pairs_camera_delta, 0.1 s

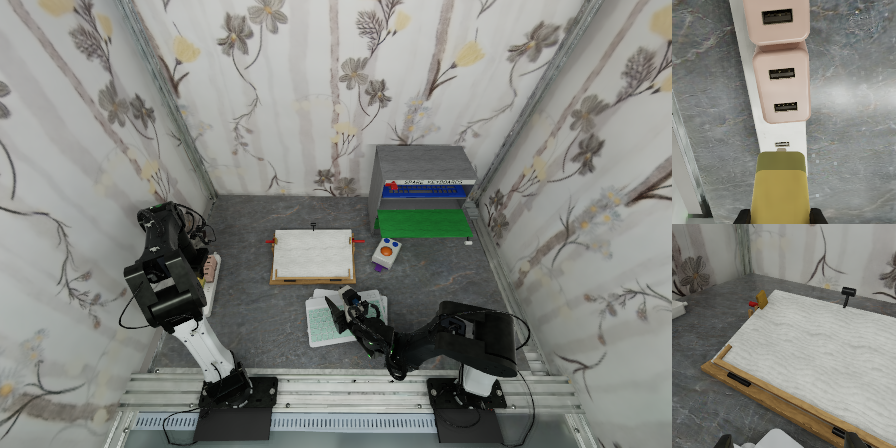R -1 208 791, -58 -57 59, 81 -44 38, 49. L -427 156 834, -2 73 69, 100 1 2, 26. Camera 878, 2 -63 -78

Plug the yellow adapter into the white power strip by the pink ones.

R: rotation rx=+0.0 ry=+0.1 rz=-0.1 grip=+1 | L: position x=+2 y=+3 z=+4 rotation rx=-0.1 ry=-0.5 rz=-1.2 grip=-26
